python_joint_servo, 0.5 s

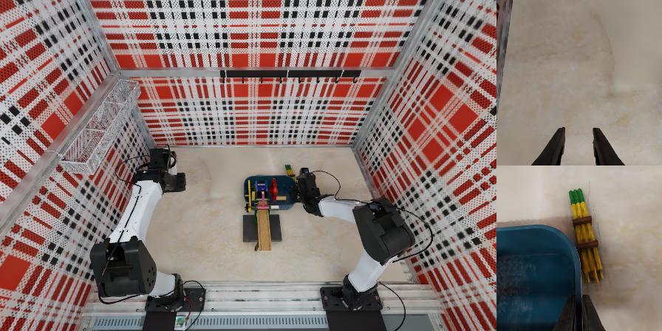R joints 22 100 49 6 12 20, 416 -172 63, 72 9 -69, 1 -99 -11, 6. L joints 5 82 72 -47 0 0, 365 328 195, 53 4 -85, 7 -100 0, 27. Camera -125 52 895, 64 0 -77, -1 -100 0
right.servo_j([0.390, 1.740, 0.857, 0.101, 0.211, 0.351])
right.gripper.move(0.006)
left.servo_j([0.081, 1.436, 1.251, -0.824, 0.004, 0.005])
left.gripper.move(0.027)

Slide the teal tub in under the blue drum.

right.servo_j([0.409, 1.706, 0.846, 0.059, 0.224, 0.371])
right.gripper.move(0.000)
left.gripper.move(0.028)
